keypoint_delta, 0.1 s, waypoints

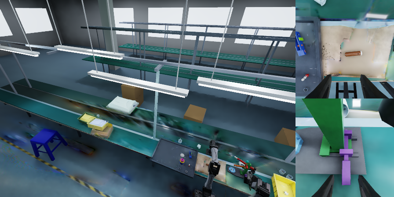R 1193 1723 878, 28 68 68, 93 0 -38, 45. L 778 1538 1083, 12 96 26, 92 -2 -39, 53. Camera 1754, 0 54 84, 100 0 0

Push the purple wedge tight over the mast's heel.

R499499501507501497497500501 L502499501492501500501500497
